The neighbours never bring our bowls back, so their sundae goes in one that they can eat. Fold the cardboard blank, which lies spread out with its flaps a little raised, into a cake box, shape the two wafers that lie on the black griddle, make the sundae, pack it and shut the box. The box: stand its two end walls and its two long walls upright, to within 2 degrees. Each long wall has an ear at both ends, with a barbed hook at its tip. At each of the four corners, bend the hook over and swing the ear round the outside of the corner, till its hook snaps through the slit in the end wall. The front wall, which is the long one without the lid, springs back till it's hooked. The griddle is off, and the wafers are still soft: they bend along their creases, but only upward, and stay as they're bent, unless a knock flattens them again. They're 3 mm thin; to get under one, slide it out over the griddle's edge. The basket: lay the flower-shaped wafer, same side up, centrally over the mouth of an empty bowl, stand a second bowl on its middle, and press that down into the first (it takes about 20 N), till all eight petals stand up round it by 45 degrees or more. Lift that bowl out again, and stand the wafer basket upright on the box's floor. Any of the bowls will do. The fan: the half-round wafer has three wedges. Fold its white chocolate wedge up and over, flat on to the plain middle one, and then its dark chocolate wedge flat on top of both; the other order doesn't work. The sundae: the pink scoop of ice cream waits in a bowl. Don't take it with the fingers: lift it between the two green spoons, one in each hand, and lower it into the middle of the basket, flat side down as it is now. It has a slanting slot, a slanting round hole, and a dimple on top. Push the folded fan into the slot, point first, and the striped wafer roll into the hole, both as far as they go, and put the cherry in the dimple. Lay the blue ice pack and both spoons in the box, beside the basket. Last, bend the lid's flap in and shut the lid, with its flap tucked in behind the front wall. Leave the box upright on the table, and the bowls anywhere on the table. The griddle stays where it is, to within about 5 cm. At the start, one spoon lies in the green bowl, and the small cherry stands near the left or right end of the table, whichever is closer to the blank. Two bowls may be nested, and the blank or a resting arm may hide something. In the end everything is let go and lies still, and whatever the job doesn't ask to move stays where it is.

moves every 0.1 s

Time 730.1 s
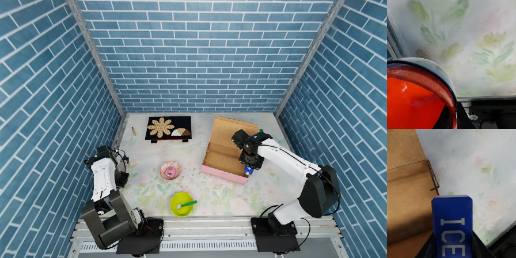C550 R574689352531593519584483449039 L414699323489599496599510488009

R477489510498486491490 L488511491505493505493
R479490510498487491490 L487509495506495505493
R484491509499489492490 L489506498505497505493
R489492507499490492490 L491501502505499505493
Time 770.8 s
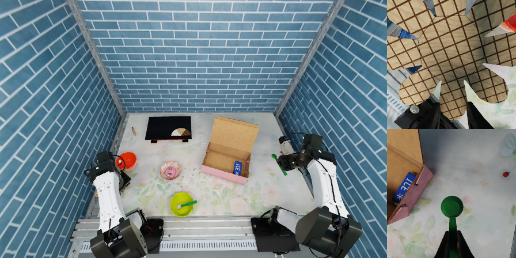C550 R605680349485587546596502528010 L416693319484598509558502581034

L483510478500508496490
L485510482501509497490
L490508490502509498490
L494508499503509499490
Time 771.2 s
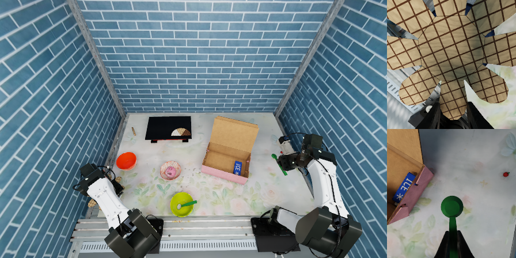C550 R605680349485587546596502528010 L411697310487599506559503580034

L497509506504508500490
L498511508504506500490
L498511508504504500490
L497507509505502500490
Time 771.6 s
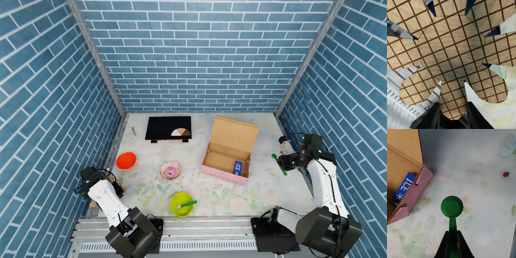C550 R605680349485587546596502528010 L411700310488599506563503577034

L497505509505501500490
L498504509504501500490
L498505509504501500490
L499506508503501499490
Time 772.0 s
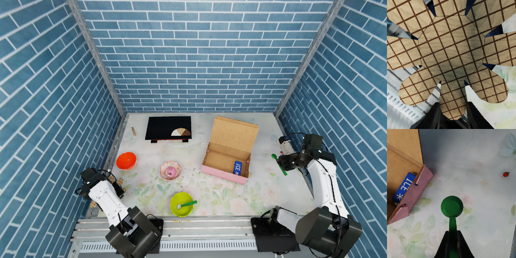C550 R605680349485587546596502528010 L411702310487599507563503577034

L499506508503501499490
L499506508503501499490
L499505508503501499490
L500503508503501499490
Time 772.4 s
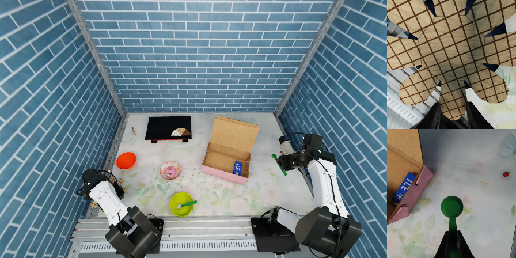C550 R605680349485587546596502528010 L411704310487599507563503577034

L500501507503501499490
L502500506503500499490
L502500506503500498490
L502500506503500498490
L501500506503501499490
L501500506503501499490
L501500506503500499490
L501500506503500499490
L501500506503500499490
L501500506503501499490
L501500506503501499490
L501500506
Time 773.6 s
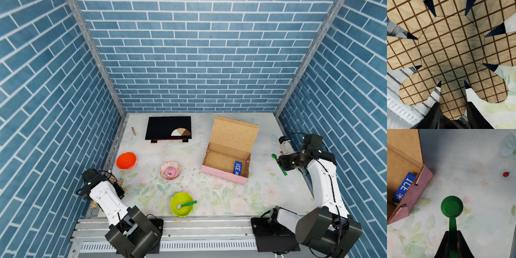C550 R605680349485587546596502528010 L411704310487599507563503577034

L501500505
L501500505
L500500505
L500499505
L500499505
L500499505
L500499505
L500499505
L500499505
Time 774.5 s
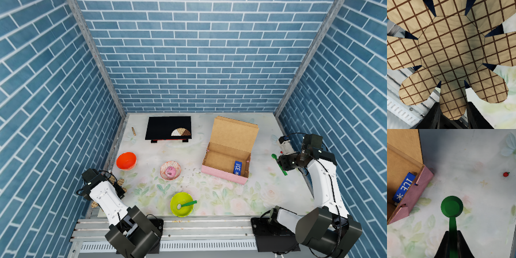C550 R605680349485587546596502528010 L411704311488599508564501577034

L499499504
L499500503
L499500502
hold
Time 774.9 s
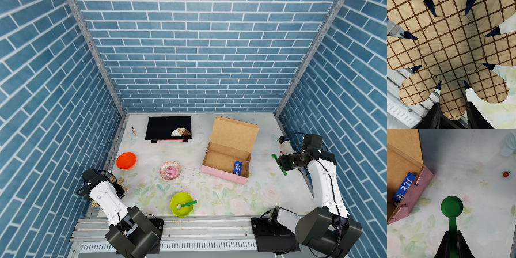C550 R605680349485587546596502528010 L411704311488599509564501577034

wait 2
L501504501500500499490
L501508501499500498490
L502508501
L501506501
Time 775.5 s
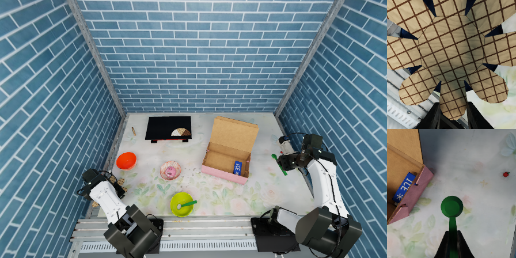C550 R605680349485587546596502528010 L411705311489599509564500577034

L501505501
L500507500
L501506500
L501505500
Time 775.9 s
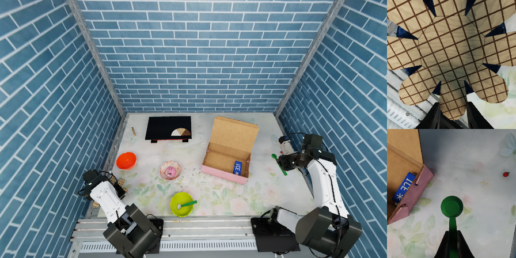C550 R605680349485587546596502528010 L411706311489599509564500577034

L501502501500499499514
L501502500500499499507
L502502499
L502502499
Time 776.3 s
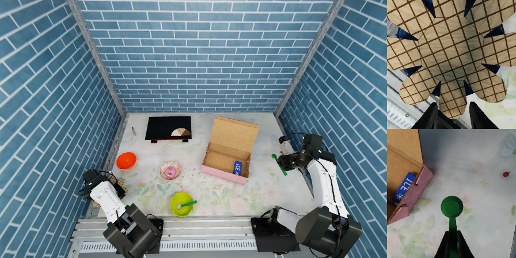C550 R605680349485587546596502528010 L411706312489599510564500577041

L502503499
L502503499
L502502499
L502502499
L502502499
L502501499
L501500499500500500500
L502484498500500501500
L503467498501500501500
L505456497
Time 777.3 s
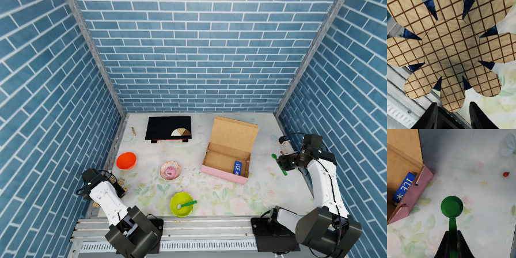C550 R605680349485587546596502528010 L410701312487598511564500577041

L507453495
L508474507500497496500
L506492520499494492500
L501503534500491490500
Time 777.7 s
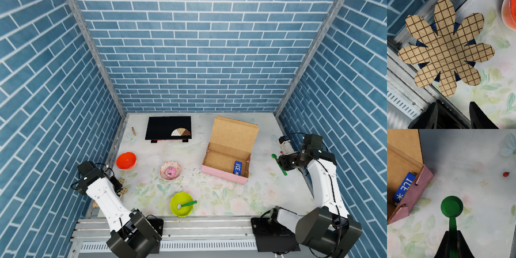C550 R605680349485587546596502528010 L411693316487598513563498578041

L497503530500490492500
L492501535503488495493
L490498540505487497493
L489498548505487495500
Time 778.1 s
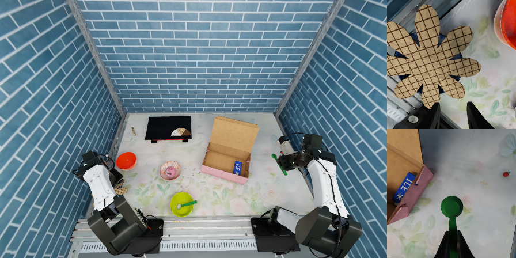C550 R605680349485587546596502528010 L410695326495599511556493582035

L490500540504489496500
L491501539503489495500
L492501539503489495500
L492501541502489495500
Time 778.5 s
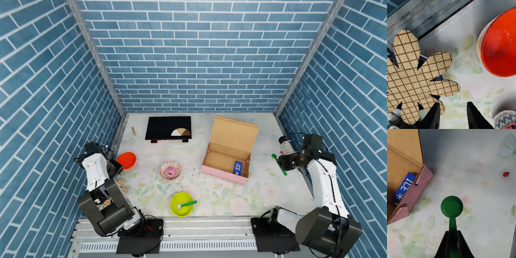C550 R605680349485587546596502528010 L407696336499599513549489586034

L494502537502490495500
L496500525501492497500
L497500520501492497500
L497501518500493497500
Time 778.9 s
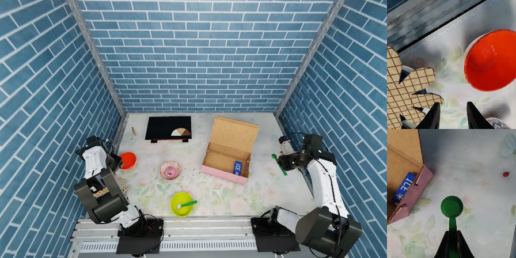C550 R605680349485587546596502528010 L405697346501599515542486590034

L497502518499493497500
L497502516499494497500
L497502513499495497500
L498501512499496497500
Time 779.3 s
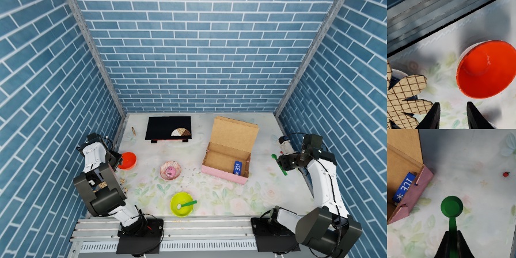C550 R605680349485587546596502528010 L404698350503599515537485592034

L498502511499496497500
L498502511499496497500
L499502509499496498500
L500501507499497499500
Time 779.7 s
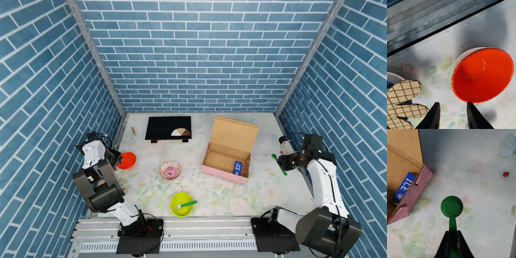C550 R605680349485587546596502528010 L403698352505599515534484593034

L501500504
L501500503
L500500503
L500500503
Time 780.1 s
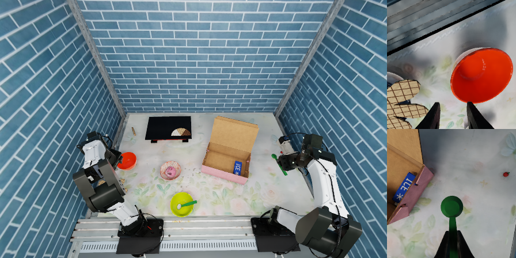C550 R605680349485587546596502528010 L403699353505599515533484593034

L500500503
L500500503
L500500503
hold
hold
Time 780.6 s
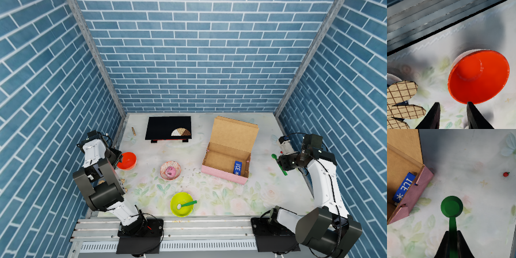C550 R605680349485587546596502528010 L403698354504599515533484593034

L501501498
L501501498
L501500498
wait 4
L502515498498501499500
L504529497497501498500
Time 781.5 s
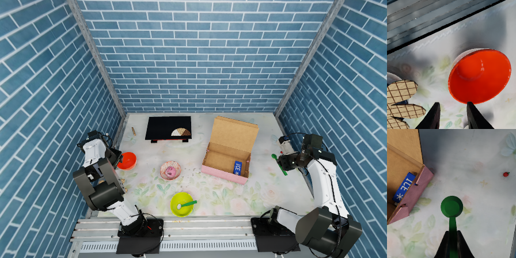C550 R605680349485587546596502528010 L403699354505599514532485593034

L504536498497500498500
L504536499
L501528503
L499523505
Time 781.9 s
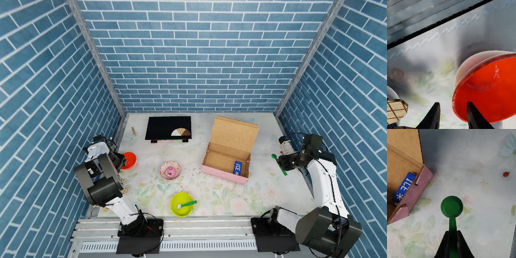C550 R605680349485587546596502528010 L405709353508599511533487594034

L499516503
L499511501
L500507500501500500466
L501506499500500500466
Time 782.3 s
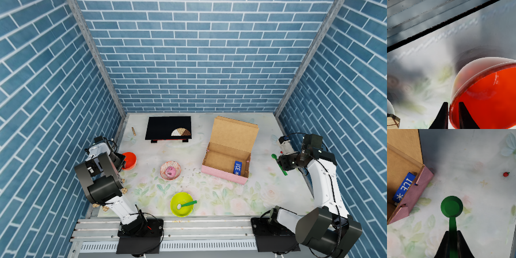C550 R605680349485587546596502528010 L404711355507599513532486594010

L502506497500500500487
L502507494498501500495
L503507493498501499495
L503507493498501499495
L503507493
L503507493
L501503497499500500495
L498500500500500501495
L499488500
L499476499501500501495
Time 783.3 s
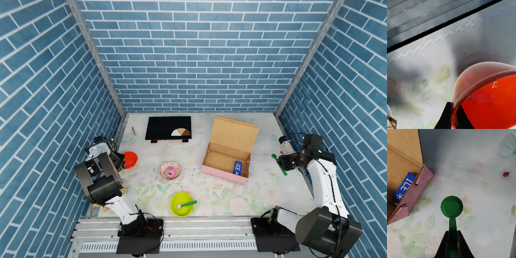C550 R605680349485587546596502528010 L404711355507599513532485594007

L499467499
L498460501503500502495
L498456502504500503495
L498455502504500503495
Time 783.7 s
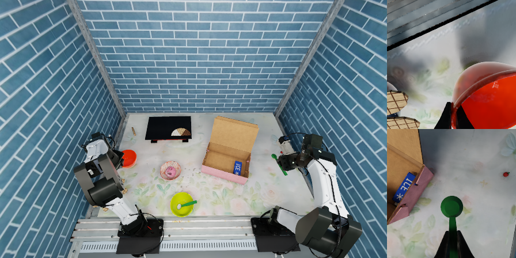C550 R605680349485587546596502528010 L404703355507599513532486594007

L498450484502492503495
L497445467501483503495
L499450455500478502495
L498457451500475502495
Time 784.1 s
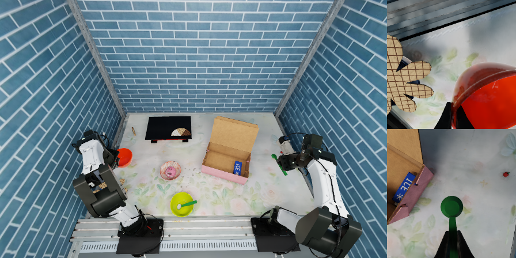C550 R605680349485587546596502528010 L404690347504599514520485597007

L499471459499479501495
L502480459498479499495
L504485456497477499495
L503487464498481500495
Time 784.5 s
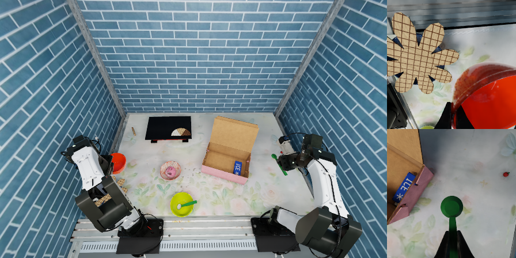C550 R605680349485587546596502528010 L403684335501599513499487599007

L503487462499479501495
L502489461500478501495
L502493468500482501495
L502495469500483501495
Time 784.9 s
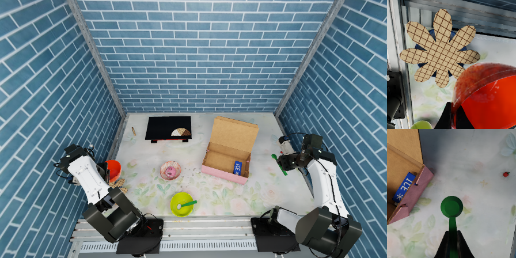C550 R605680349485587546596502528010 L403682325499599512481488598007

L502498473500484501495
L501500472501484501495
L501498478501487502495
L500499483502489502495
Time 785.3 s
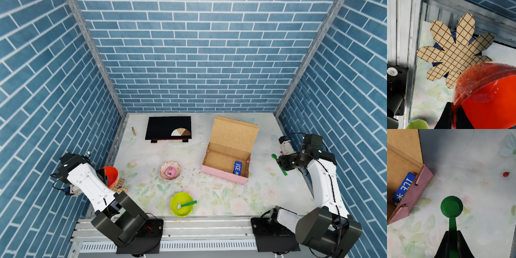C550 R605680349485587546596502528010 L404683317498599511467489594006

L499501486502490502495
L498502488502491502495
L497501491502492503495
L496500493503493504495
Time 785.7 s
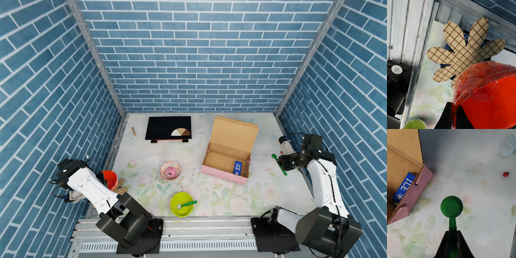C550 R605680349485587546596502528010 L404685313498599511459490591006

L495500493503493504495
L495500492503493504495
L496498495503494504495
L496497498503496504495
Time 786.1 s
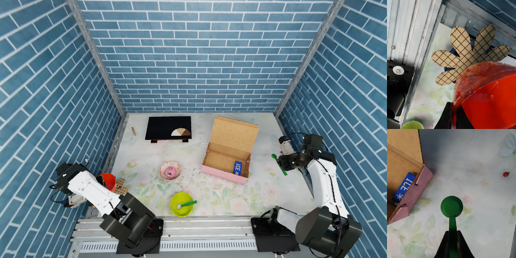C550 R605680349485587546596502528010 L404686310497599511455489588006

L497496500503498504495
L497496500503498504495
L497496500503498503495
L497496500503498503495
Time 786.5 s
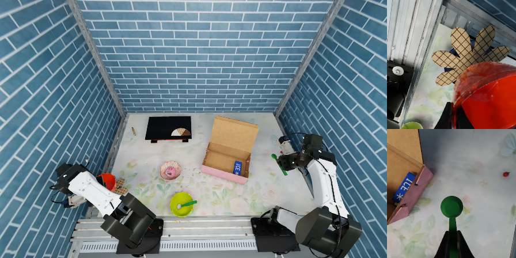C550 R605680349485587546596502528010 L404686310496599511454488588006

L497496501502498503495
L497496501502499503495
L497496501502499503495
L498496501502499503495
L498496501503499503495
L497496501503499503495
L497496501502499503495
L497496501502499503495
L498496501502499503495
L498496501502499503495
L498496501502499503495
L498496501502499503495
L498496501502499503495
L498496501502499503495
L498496501502499503495
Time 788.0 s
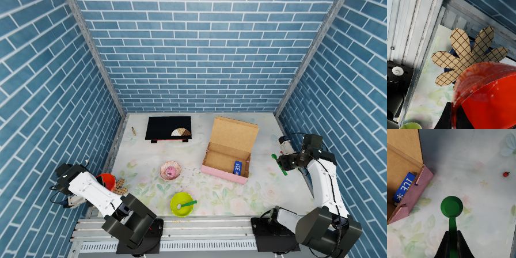C550 R605680349485587546596502528010 L403686310495599512454487588006

L498497501
L498499501
hold
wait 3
L499511502502500496495
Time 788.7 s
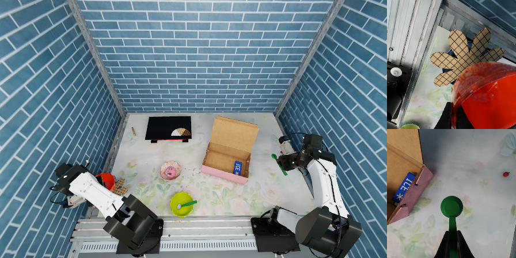C550 R605680349485587546596502528010 L403685310494599513453486587006

L499523504504500492495
L500526503503501492495
L499523504503502495495
L498514505503503499495
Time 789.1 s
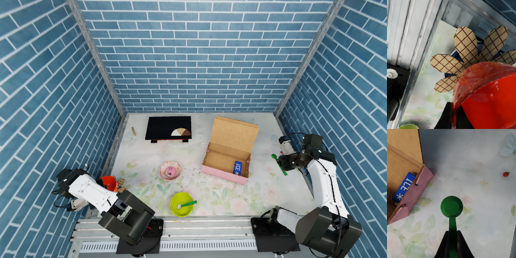C550 R605680349485587546596502528010 L403693310500599514451488586006

L497510504502502501495
L498509503
L499509502
L500507502
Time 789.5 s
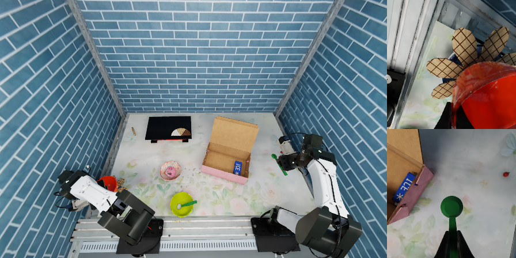C550 R605680349485587546596502528010 L403695311499599516452486586006

L501505501
L501505500500501499525
L501505500500501498525
L502504500500501498518
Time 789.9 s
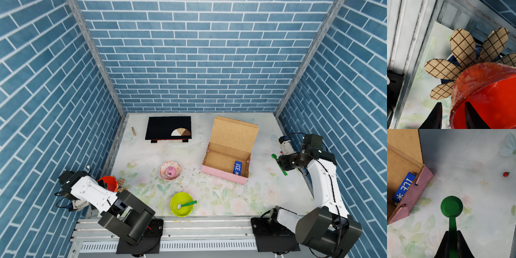C550 R605680349485587546596502528010 L402696311499599516452485586029

L502503500
L502503499
L502503499
L502503499
L502503499
L502501498499501499500
L502500497498501500500
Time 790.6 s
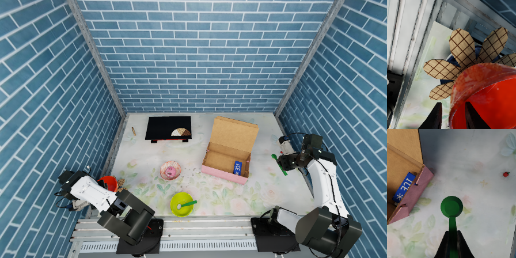C550 R605680349485587546596502528010 L402696312499599517452485586030

L501483497500501501500
L501467496501501502500
L499458498499501501500
L499459500496501500500
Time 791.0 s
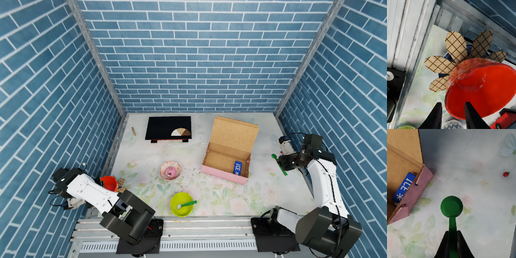C550 R605680349485587546596502528010 L401689311497598517452483586030

L499476507493502498500
L499493511491501496500
L497501513490500497500
L494501511492498499500
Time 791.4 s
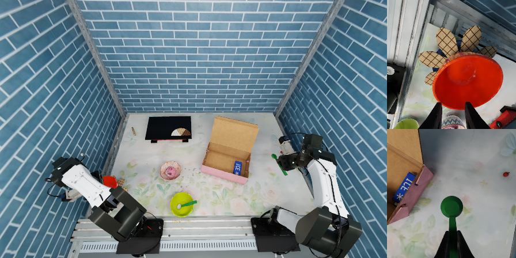C550 R605680349485587546596502528010 L400685316501599512455490589030

L493497506494497501500
L493497504495497502500
L493497505494497502500
L494498507494498501500
